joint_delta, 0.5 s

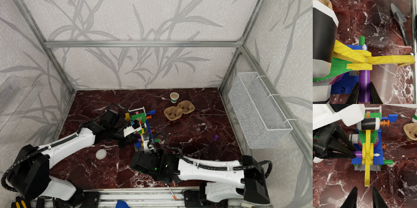R joints 77 73 54 -39 39 48, 175 -33 186, 71 26 -65, 31 -95 -4, 25. L joints -31 85 54 -25 34 29, 252 34 137, 9 -71 -70, -96 -26 14, 16. Camera -121 -72 892, 63 0 -78, -1 -100 0

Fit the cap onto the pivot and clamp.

R308421549335332180518 L507504496500514501484
